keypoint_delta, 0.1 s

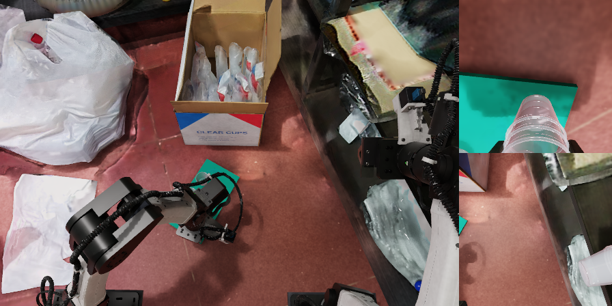R 291 588 251, 1 87 50, 100 -1 0, 94. L -94 998 196, -1 100 -1, -38 -1 -93, 40. Camera 1055, 0 92 39, 100 0 0

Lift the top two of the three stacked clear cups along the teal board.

R500500500 L500500500502500505498500495
